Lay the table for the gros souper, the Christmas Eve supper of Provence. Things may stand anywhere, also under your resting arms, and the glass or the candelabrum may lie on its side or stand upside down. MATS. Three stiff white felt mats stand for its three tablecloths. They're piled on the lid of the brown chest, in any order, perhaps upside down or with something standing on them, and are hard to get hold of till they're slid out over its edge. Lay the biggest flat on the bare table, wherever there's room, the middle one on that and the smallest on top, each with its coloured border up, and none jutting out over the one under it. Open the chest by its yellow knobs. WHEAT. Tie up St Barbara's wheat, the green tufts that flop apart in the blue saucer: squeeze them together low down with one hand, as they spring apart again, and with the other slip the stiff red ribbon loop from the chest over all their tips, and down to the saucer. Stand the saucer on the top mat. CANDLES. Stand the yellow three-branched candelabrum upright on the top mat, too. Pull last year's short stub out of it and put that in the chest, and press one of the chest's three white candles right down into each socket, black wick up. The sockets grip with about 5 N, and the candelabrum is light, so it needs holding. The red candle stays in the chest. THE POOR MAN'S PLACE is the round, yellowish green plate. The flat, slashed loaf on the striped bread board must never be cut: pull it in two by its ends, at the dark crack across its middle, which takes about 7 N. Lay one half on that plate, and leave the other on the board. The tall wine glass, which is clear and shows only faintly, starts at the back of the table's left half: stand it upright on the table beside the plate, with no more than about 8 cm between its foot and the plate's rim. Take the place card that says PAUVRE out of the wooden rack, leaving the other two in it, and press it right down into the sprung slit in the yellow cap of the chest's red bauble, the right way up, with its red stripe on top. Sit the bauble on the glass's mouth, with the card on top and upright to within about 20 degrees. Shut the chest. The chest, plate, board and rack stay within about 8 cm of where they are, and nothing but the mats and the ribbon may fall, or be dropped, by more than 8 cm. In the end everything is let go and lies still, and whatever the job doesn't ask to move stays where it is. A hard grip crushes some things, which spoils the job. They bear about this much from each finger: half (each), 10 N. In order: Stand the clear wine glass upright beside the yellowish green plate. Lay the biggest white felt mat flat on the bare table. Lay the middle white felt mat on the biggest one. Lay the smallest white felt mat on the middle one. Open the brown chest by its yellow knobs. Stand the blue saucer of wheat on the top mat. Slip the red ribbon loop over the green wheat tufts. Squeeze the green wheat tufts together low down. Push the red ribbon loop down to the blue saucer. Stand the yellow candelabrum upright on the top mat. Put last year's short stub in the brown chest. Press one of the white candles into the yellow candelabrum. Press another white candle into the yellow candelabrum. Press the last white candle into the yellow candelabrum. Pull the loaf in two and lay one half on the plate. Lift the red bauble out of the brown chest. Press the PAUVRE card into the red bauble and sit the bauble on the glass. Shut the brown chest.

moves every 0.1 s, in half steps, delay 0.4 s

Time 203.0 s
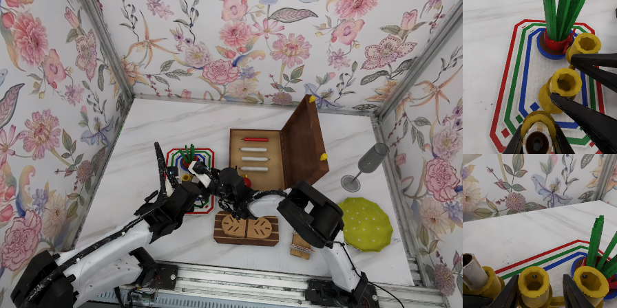C557 R459700355411519541542500591041 L454702344492568573599500511026

R495510494 L498504498
R498506496 L500504498
L500504496
L500504496
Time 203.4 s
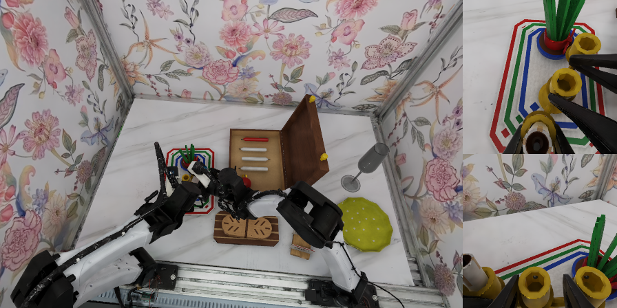C557 R458700355411520541542500591041 L454702344492568573599500511026

L498504498
L498504498
L498504498
L500504496
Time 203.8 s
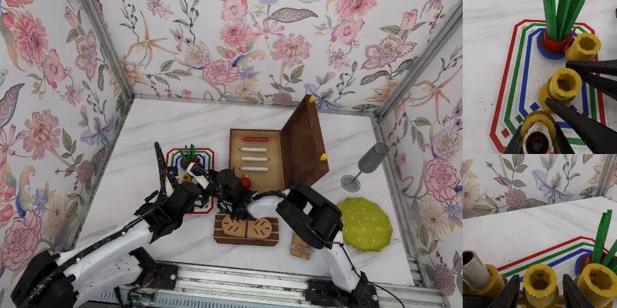C557 R458701355411522541542500591041 L454702344492568573599500511026

L500504496
L498504498
L498502498
L498504498
L500502498
L500502498
L500502498
L500502498
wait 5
R500498500502500502489
R500498500502500502489
R500498500502500502494
hold
hold
hold
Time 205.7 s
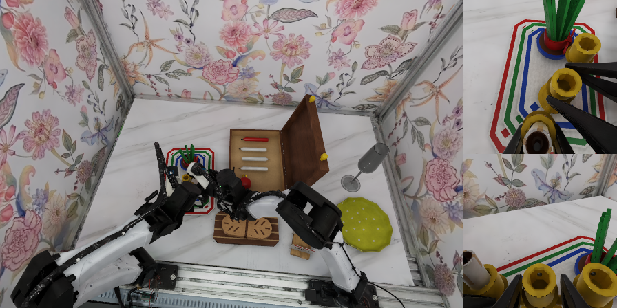C557 R458701355412522541542501591035 L454702344492568573599500511026

R500498502502500502479
hold
R500498502502500502480
R502500502502500500480
R502500502502500500480
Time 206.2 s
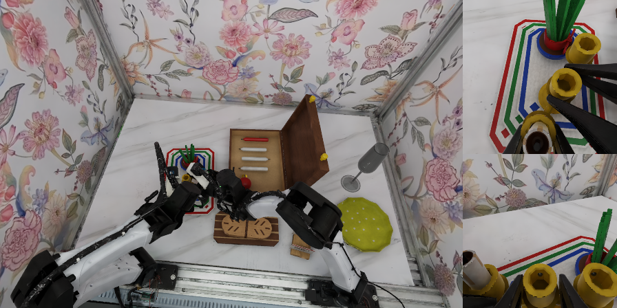C557 R458701354411522541542501591034 L454702344492568573599500512026

R502500502 L500500500500500500514
R500500500
R502506500500500498487 L502498500496502498509
R502508500498500496487 L508498499491504495500
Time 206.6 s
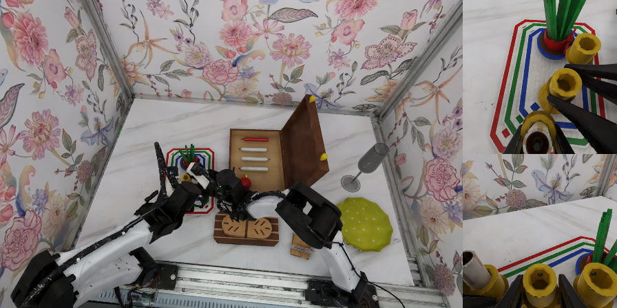C557 R458701355411521541542502591033 L454702344492568573599500512026

R504516500497502494487 L508486503483504493500
R506526499493502493490 L509472509477502492500
R508536499491502491490 L507458515473500490500
R510544497489502489490 L508448519473502490500
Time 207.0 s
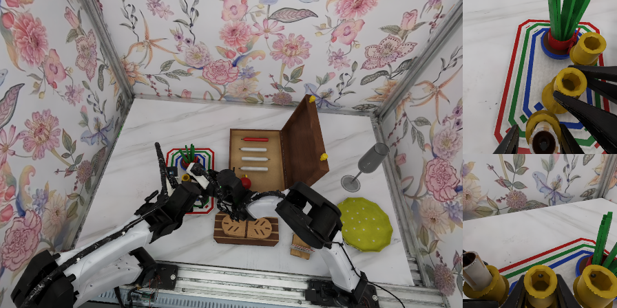C557 R457701354411520541542500591026 L453702343489568572599502513038

R510548497489502487490 L510450519481502490500
R510552497489502487490 L512458517487504491500
R510550497489502487490 L511472513495504492500
R510550497489502487490 L511474515503504494500
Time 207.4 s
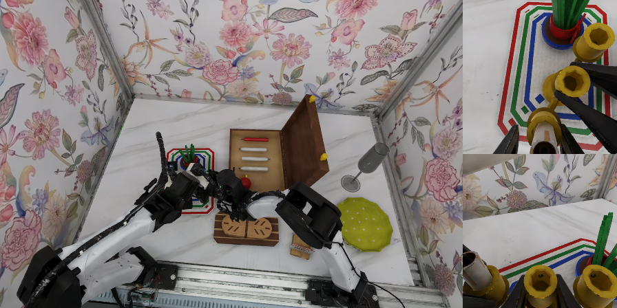C557 R457701354411520541542500591026 L452701343490580560599503513038

R510550495489502485490 L512472521509502493485
R510552495487502485490 L513470527513502493485
R510552497487502485490 L507468528516500497492
R510550497487502485490 L503468530516498499500
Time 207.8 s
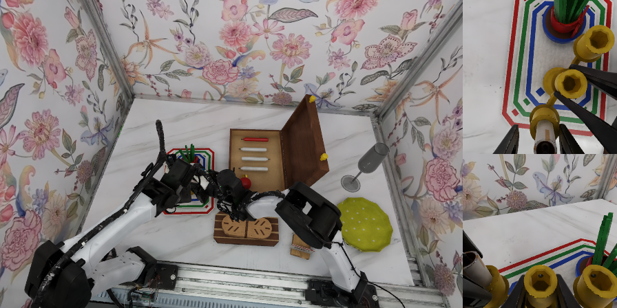C557 R457701354411520541542500591026 L452698343491587549599503513038

R510550497489502487490 L503468528516498499500
R510548497489502487490 L503468528516498499500
R510548495489500487490 L503470528516498497481
R510548495489500487490 L504470526516498497481
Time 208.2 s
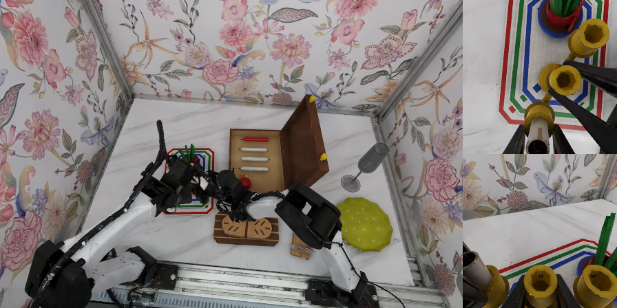C557 R457701354411520541541500591026 L453699342493588547599501511026

R510550495489500485490 L504472526516498497482
R509552493489500485490 L504474524516496497490
R509554491489498485490 L504478522514496495490
R509556491486498483490 L504478520514496495490
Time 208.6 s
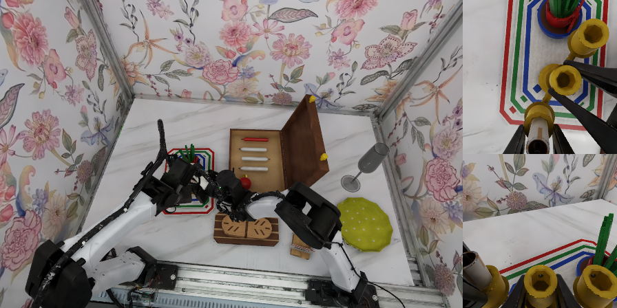C557 R457701354411519541542500591026 L453698342493588547599502510026

R509558489486498483490 L504480520514496495490
R509558489486496483490 L506474520514494495490
R509560489486496483490 L506470520514494495490
R509562487484496483490 L506464522513494493490
